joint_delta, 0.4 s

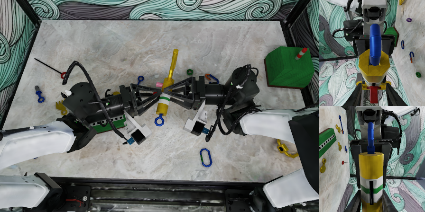R joints 22 96 33 67 -68 -93, 265 -30 207, 0 100 3, -11 -3 99, 28. L joints -34 86 27 57 38 98, 258 5 208, 30 -95 -1, 12 4 -99, 36. Camera -2 -18 698, 42 3 -91, 2 -100 -2

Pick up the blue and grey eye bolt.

R495496498495504502472 L588398427453535459501
